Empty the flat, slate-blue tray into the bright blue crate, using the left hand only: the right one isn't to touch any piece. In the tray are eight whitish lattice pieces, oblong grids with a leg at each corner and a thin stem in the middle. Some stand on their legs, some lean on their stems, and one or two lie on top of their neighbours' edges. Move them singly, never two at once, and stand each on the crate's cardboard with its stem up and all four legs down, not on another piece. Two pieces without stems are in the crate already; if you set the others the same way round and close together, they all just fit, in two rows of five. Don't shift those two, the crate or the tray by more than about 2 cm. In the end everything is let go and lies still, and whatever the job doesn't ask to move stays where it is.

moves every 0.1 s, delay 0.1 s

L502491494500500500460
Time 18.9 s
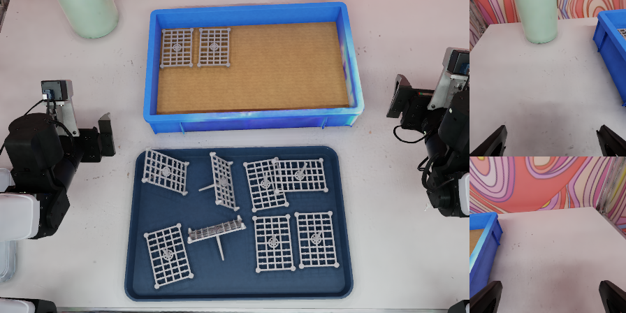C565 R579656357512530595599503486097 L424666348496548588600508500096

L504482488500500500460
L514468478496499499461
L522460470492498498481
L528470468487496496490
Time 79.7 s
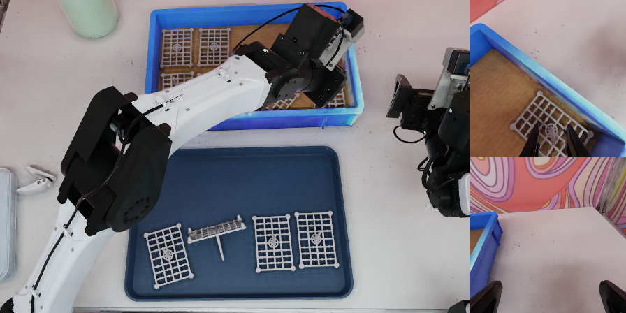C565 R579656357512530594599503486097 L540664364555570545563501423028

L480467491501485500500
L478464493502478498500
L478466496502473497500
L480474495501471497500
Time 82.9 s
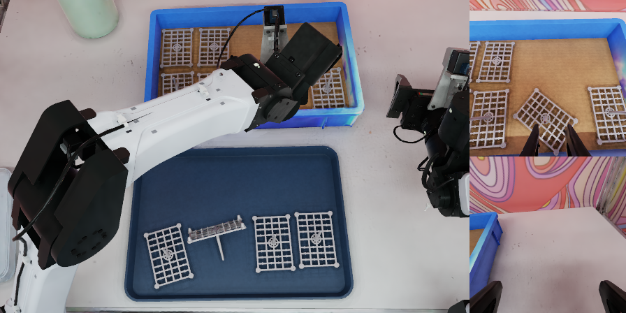C565 R579656357512530594599503486097 L511655360502570571600499497028

L500504499
L500504500
L500503500
L500503500
L500503500
L501503500
L501503500
L500503500
L501503500
L500503500
L501502500
L501502500
L501502500
L498510503499499501500
L495519506
L495524508
L496524510
L500517509
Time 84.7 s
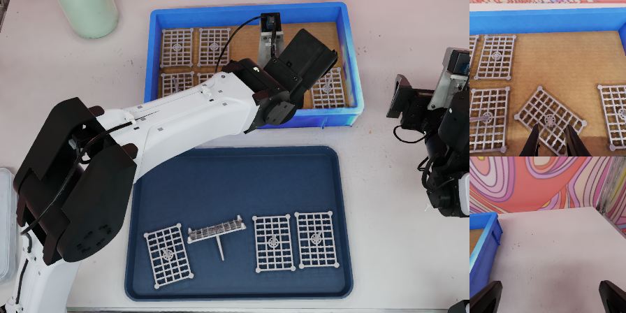C565 R579656357512530594599503486097 L509659361500571570600501498028

L503511508
L504505505501501498492
L504502504500501498492
L503501503500501499495
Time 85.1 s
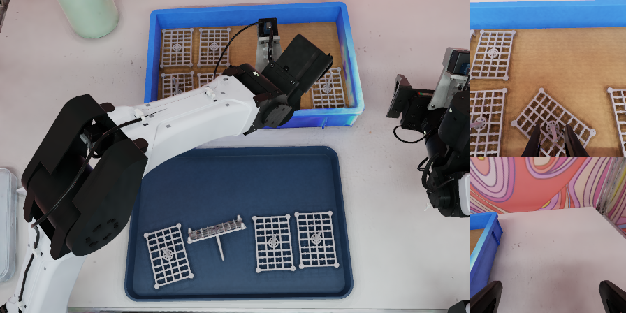C565 R579656357512530594599503486097 L508664363499571570600501500026

L503501503
L503500502
L503499502
L503499502500501499479
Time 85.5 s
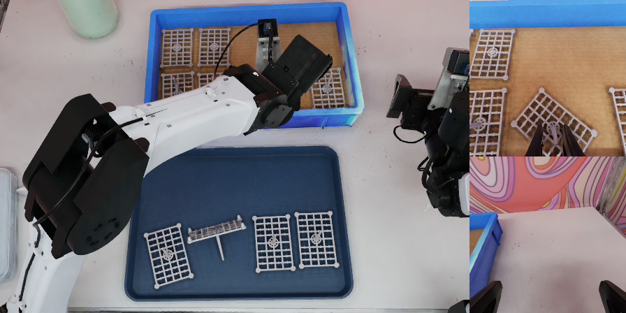C565 R579656357512530594599503486097 L508665363499571570600501500021

L503499502500501499479
L503499502500501499493
L503499501
L502499501
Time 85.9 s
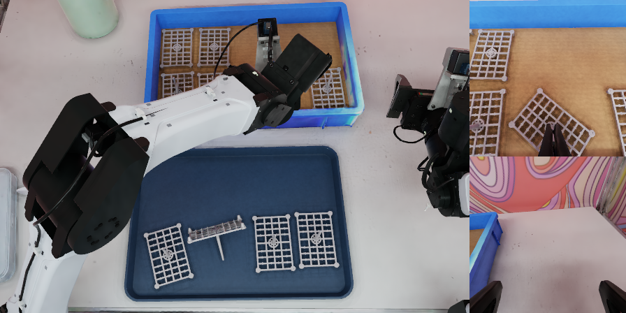C565 R579656357512530594599503486097 L509665363500571570600501500004

hold
L500488503
L499478505500502500497
L497472510500509500497
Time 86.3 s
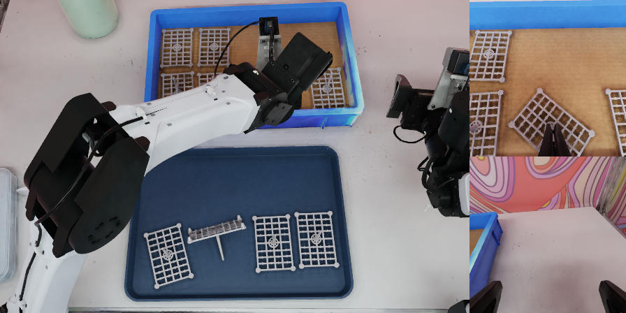C565 R579656357512530594599503486097 L509664364501571570600500499004

L494471513500516501497
L492473515500522501497
L494467517502526499497
L498465517504529498497
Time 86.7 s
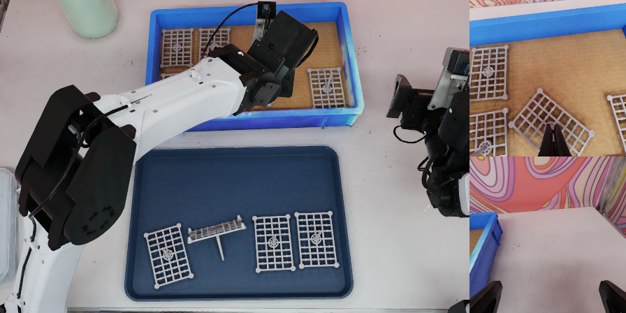C565 R579656357512530594599503486097 L507662369508574567599502486004

L502467516504531497497
L504471515504532498497
L505474514504533498497
L506472516504533497497
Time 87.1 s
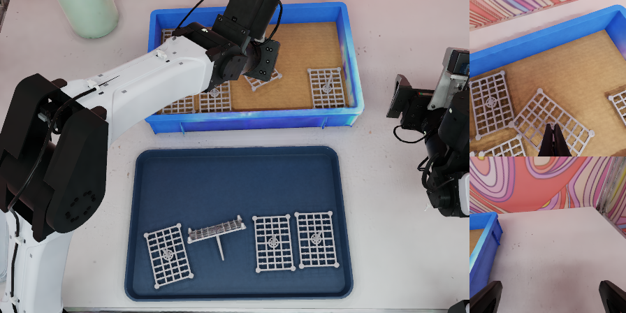C565 R579656357512530594599503486097 L504659376525575561592501461004

L507472518505533497497
L506481517503532498497
L504494513500531500497
L505503502498523501497
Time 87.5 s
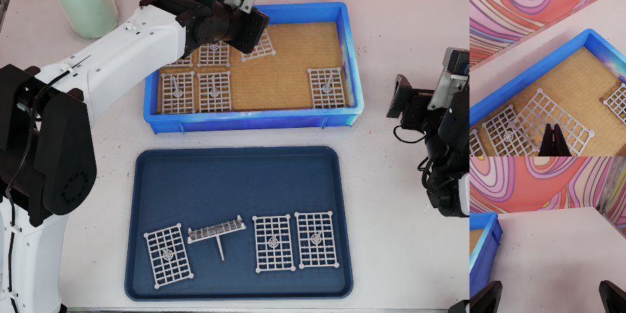C565 R579656357512530594599503486097 L504650384542570558580502440004

L504504499497518501497
L504501497497514500497
L505496502499512499497
L504496502499510499497
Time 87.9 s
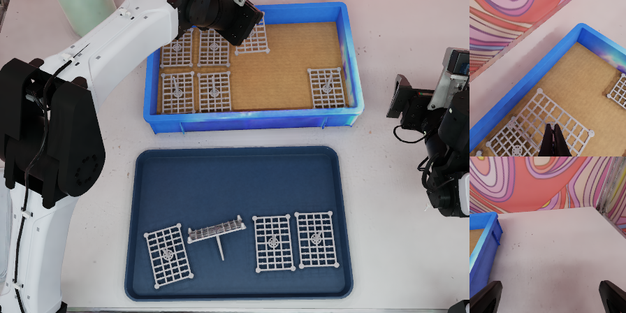C565 R579656357512530594599503486097 L503651388551571548567502426004

L499498502498506499497
L499499502498504499497
L500500502498503499497
L501499503498503499497
